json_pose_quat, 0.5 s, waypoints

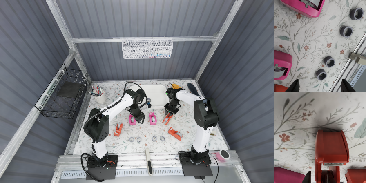R 307 -184 50, -19 17 -97, -68 -73 0, 22. L 228 51 141, -24 -25 -94, -83 -45 34, 59. Camera -121 66 886, 63 0 -77, -2 -100 -1
{"right": {"position": [0.307, -0.184, 0.050], "rotation": [0.045, -0.923, 0.364, 0.118], "gripper": 0.022}, "left": {"position": [0.228, 0.051, 0.141], "rotation": [0.173, 0.851, -0.494, -0.041], "gripper": 0.059}}

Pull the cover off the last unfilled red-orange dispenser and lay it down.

{"right": {"position": [0.307, -0.184, 0.040], "rotation": [0.042, -0.920, 0.371, 0.115], "gripper": 0.021}, "left": {"gripper": 0.060}}
